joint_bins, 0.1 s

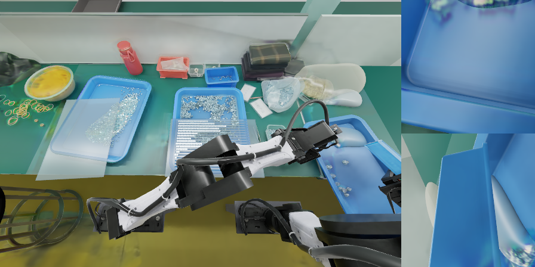R joints -84 73 37 -5 -37 72, 137 -552 139, 67 -54 -51, -29 44 -85, 29. L joints -68 146 116 -13 0 1, 250 -383 28, 28 -69 -67, -93 -37 -1, 68. Camera 52 2 559, 41 1 -91, 1 -100 0

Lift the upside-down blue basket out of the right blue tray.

128 128 128 128 128 128 0 128 128 128 128 128 128 190
